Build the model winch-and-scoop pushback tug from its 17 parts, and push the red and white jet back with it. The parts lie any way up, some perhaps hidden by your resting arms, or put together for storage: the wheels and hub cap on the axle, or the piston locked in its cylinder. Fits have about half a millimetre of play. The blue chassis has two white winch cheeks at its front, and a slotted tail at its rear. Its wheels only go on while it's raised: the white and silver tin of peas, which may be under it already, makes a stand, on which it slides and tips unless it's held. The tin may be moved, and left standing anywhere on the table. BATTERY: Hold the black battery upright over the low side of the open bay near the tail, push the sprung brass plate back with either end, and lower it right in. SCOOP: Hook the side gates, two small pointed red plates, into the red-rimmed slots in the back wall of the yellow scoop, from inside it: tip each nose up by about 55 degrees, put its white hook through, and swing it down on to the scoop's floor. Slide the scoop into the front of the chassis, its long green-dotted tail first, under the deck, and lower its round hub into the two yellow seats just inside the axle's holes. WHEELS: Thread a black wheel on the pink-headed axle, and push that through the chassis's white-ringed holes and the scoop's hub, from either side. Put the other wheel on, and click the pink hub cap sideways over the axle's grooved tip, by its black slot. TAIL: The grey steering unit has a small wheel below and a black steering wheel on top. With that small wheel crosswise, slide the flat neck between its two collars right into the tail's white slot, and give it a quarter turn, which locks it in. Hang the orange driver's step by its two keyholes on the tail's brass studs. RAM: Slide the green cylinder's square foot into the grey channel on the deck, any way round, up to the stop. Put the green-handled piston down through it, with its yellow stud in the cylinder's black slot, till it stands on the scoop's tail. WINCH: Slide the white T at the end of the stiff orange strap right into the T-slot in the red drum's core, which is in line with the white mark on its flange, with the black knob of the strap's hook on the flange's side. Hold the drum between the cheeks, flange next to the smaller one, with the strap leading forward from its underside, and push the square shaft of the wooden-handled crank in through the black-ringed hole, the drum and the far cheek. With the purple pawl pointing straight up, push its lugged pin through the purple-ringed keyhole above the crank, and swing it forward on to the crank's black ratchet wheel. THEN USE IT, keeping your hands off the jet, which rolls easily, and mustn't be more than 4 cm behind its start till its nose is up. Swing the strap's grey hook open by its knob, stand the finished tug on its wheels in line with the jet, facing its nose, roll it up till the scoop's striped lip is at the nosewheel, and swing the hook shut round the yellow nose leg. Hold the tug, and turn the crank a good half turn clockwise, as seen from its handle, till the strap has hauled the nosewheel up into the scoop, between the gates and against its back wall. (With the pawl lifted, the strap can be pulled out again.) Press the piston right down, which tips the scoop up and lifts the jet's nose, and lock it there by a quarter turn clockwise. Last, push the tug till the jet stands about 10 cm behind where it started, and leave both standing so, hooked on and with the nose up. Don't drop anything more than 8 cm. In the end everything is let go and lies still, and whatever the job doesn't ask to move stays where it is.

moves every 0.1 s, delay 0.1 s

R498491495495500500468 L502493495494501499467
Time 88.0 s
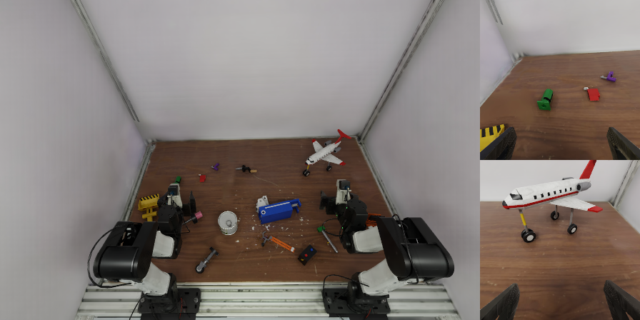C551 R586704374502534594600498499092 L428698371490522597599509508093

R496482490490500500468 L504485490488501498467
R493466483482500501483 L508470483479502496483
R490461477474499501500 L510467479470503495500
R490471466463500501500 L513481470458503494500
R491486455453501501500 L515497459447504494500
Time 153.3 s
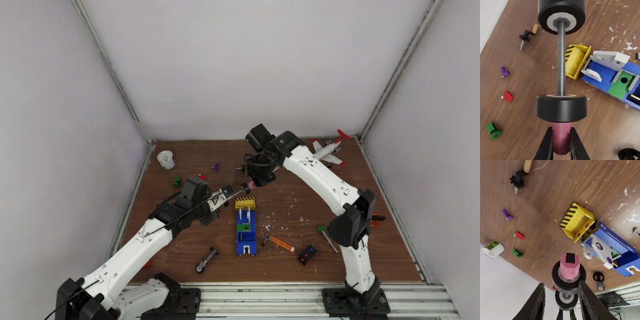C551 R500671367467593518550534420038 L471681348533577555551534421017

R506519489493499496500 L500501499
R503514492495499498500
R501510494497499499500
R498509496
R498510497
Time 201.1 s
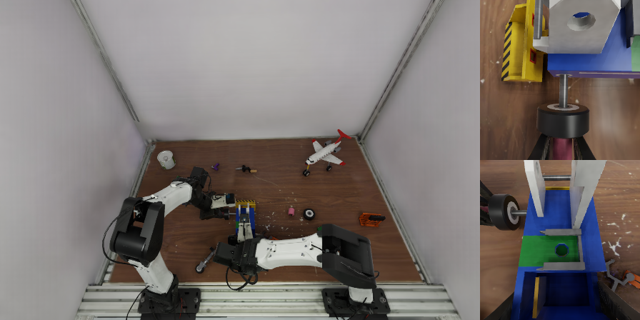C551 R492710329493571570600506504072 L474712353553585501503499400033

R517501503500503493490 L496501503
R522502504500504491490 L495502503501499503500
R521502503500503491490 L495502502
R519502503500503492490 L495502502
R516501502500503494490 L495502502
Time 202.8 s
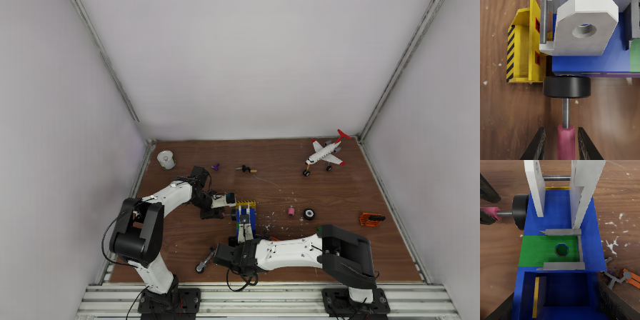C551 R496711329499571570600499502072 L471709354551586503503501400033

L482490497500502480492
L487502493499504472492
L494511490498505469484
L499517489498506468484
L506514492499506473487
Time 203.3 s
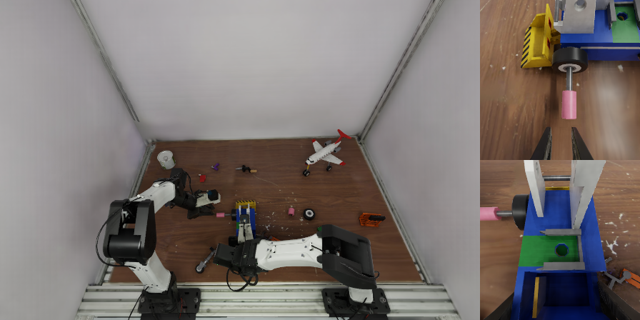C551 R496711329499571570600499502072 L463710353571570503505500400013

L511507494501504478493
L516500496502503484500
L517499497501502489500
L518500497499501492500
L519501496498501494500
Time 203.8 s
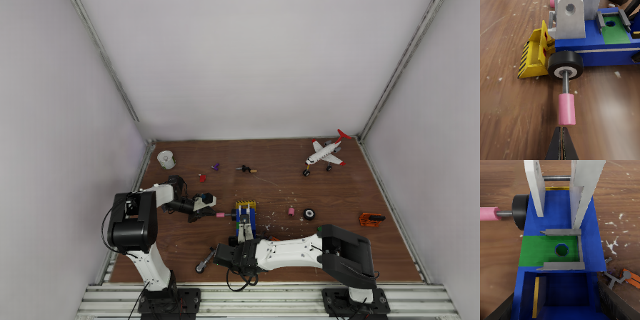C551 R496711329499571570600499502072 L465711353581559503501504400003

L519502495496500494500
L519500495496500494500
L518499496497499495500
R499500499 L519499496497499495500
L517498496497499495500
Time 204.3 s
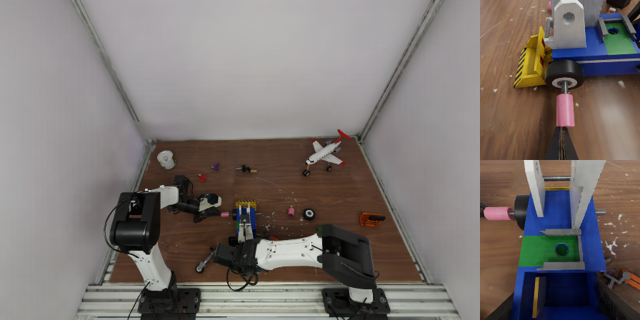C551 R496710330499571570600499502072 L470712353581558502501503400002

L514496497498499495500
L510496497498500496500
L508496497498500496500
L506497496498500496500
L506497496498500496500
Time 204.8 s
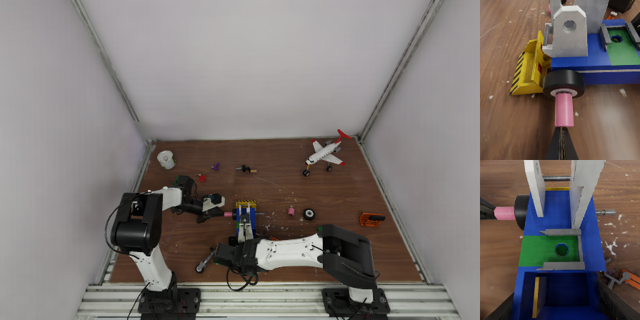C551 R496710330499571570600500502072 L473712353581558502502501400002

L505497496498501496500
L505497495498501496500
L505498496499501496500
L505498496499501496500
L504497497499501497500
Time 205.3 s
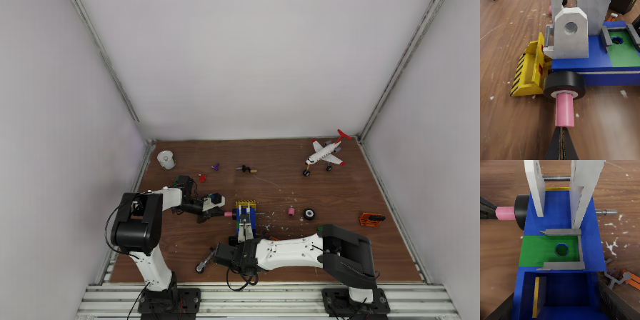C551 R496710330499571570600500502072 L473712353582557503502501400002

L504497497
L503498498
L502499498
L501499498
R498500499
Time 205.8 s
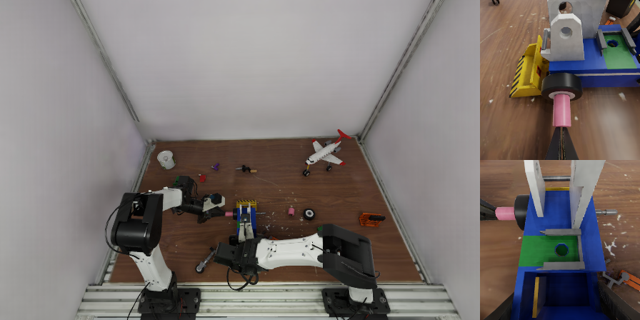C551 R496710330500571570600499501072 L474711353583556502502501400002

R498500499
R498500499
R499508500502500505490 L495495499
R500515500503500508490 L491492500
R500518500504500510490 L487490501
R499513500503500508490 L485491506503499501500
R497506501503500506490 L483493508504499502500
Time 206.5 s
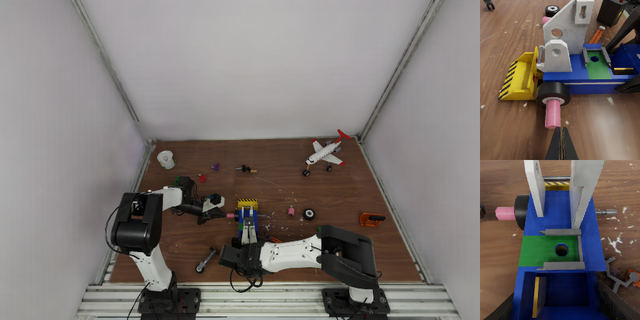C551 R498715330495570571600505501072 L475709350585552498499497400002

R496501501502500504490 L482494509504498503500
R499502501 L482495509504499504500
R501504500 L482496509504499505500
R504505499 L481496508504499505500
R504506499 L481496507504498505500
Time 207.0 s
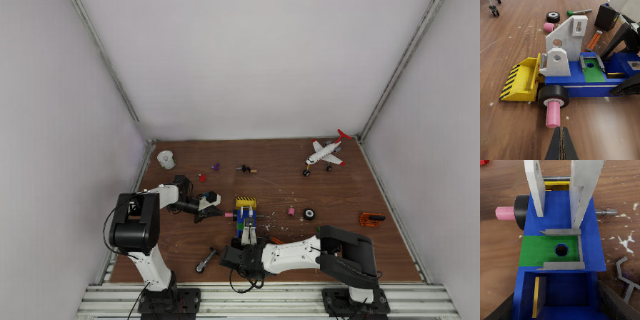C551 R495716330491568573599512501072 L472706351586551498499498400002

R505506499 L483498507504498505500
R505506499 L486500507504498505500
R505506499 L488501507503499505500
R505506499 L488501508503499505500
R505506499 L488501508503498505500
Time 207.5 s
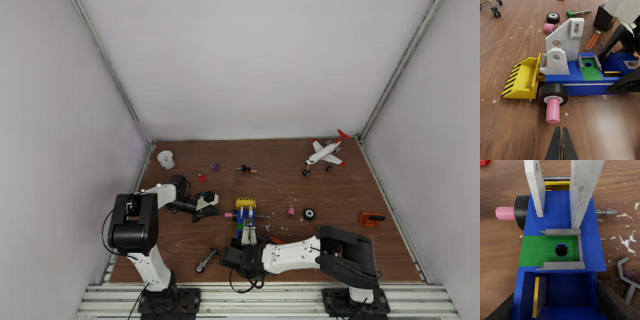C551 R495716330490568573599512502072 L470705350586550498499499400002

R505505499 L488503508503498505500
R504505500 L490504506502498505500
R504504500 L493504505502499505500
R503503501 L496503503502500504500
R503503500 L497503502
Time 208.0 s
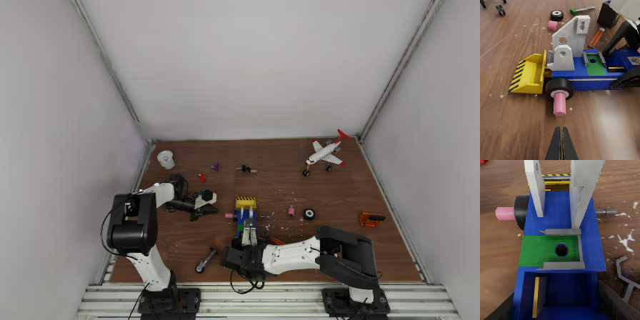C551 R496716330491568573599511502072 L468705352585553501500501400002

R502503500 L498502501
R502503500
R502503500
R501503500
hold
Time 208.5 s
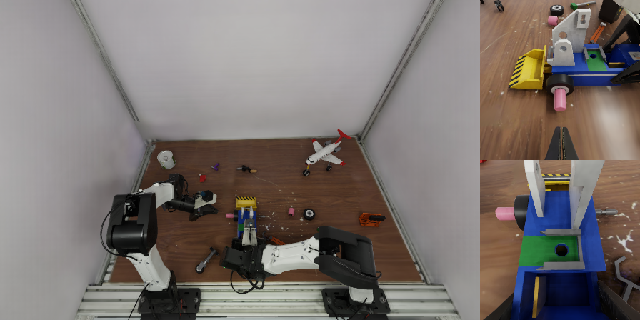C551 R496717330492568573599510502072 L467705352584554501500501400002

hold
hold
R500501499500500500521
R500501499500500500521
R500502498499500501514
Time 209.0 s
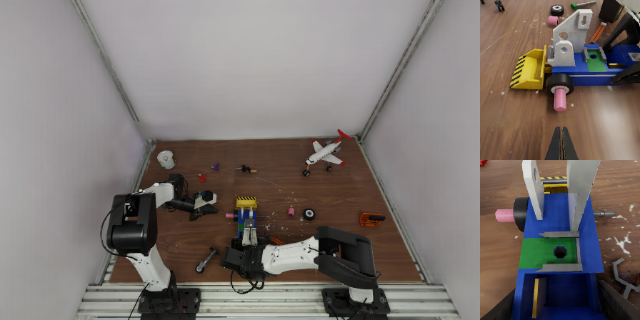C551 R497716331493566575600510501085 L467705352584554501500502400002

R498504496497499501500
R498505496496499501500
R498505496496499501500
R498505496496499501500
R499504496497499501500
